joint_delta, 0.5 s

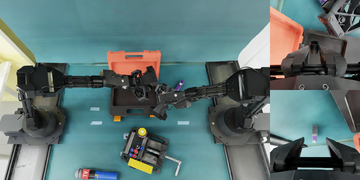R joints -10 14 28 -34 71 -47, 160 -195 63, 49 -36 -80, 58 82 -2, 53. L joints 17 25 6 14 24 -6, 187 -64 74, 27 -53 -80, -96 -24 -16, 21. Camera -202 -7 873, 42 1 -91, 0 -100 -2

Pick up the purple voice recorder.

R496501507485497514501 L504592253382825529479
